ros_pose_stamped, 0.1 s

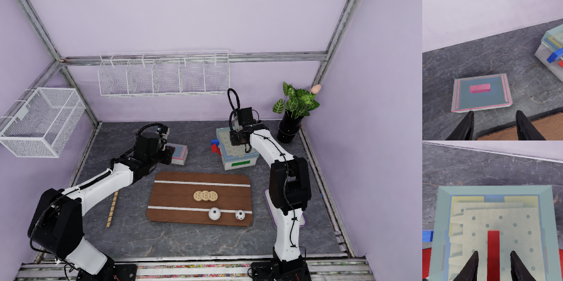R 523 -191 118, 57 12 -81, 18 -98 -1, 36. L 438 114 164, 78 -25 -57, -32 -95 -3, 46. Camera -118 -63 881, 64 -1 -77, -2 -100 -1
right_pose: {position: {x: 0.5229, y: -0.1913, z: 0.1181}, orientation: {x: -0.947, y: -0.086, z: -0.306, w: 0.034}}
right_gripper: {position: 0.0360}
left_pose: {position: {x: 0.4379, y: 0.1142, z: 0.1641}, orientation: {x: 0.874, y: -0.150, z: 0.458, w: 0.063}}
left_gripper: {position: 0.0461}

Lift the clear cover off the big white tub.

right_gripper: {position: 0.0000}
left_pose: {position: {x: 0.4380, y: 0.1140, z: 0.1644}, orientation: {x: 0.874, y: -0.150, z: 0.458, w: 0.063}}
left_gripper: {position: 0.0459}
